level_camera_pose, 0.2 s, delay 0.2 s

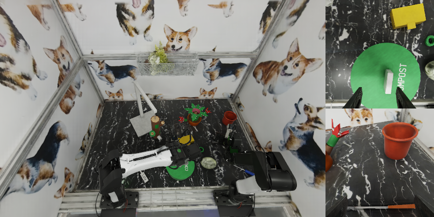R 410 825 491, 17 46 87, 98 3 -21, 95. L 69 751 300, 4 92 39, 99 -8 7, 50. Camera 893, -1 75 66, 100 1 0
R602706373517546587598503479095 L517688325504592539599492507050

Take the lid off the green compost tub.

L521688322502596530600498499050
